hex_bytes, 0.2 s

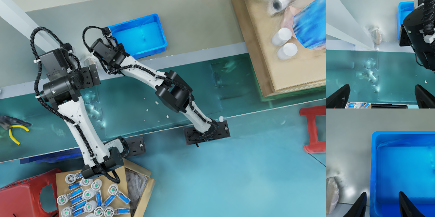R -224 985 430, -19 75 64, 96 -1 29, 47. L -291 790 245, -10 89 44, 97 0 23, 94. Camera 1082, 0 99 16, 100 0 0

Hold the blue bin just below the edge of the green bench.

7F47D48288017FA7E881D800800800800800800000
